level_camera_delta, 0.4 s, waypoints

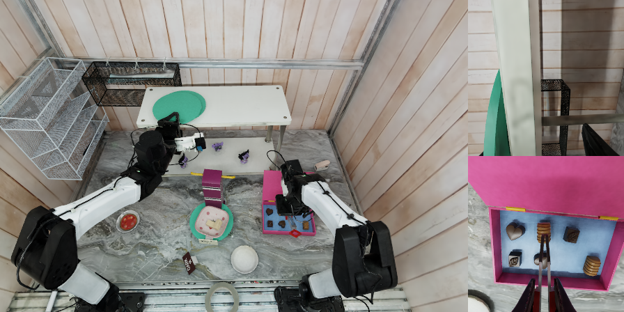R 199 796 393, 0 99 16, 100 0 5, 20. L -180 558 587, 17 4 99, 0 100 -4, 69. Camera 882, 1 78 63, 100 -1 0

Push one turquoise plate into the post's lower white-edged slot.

R500500500500500500494 L499508486491499505501
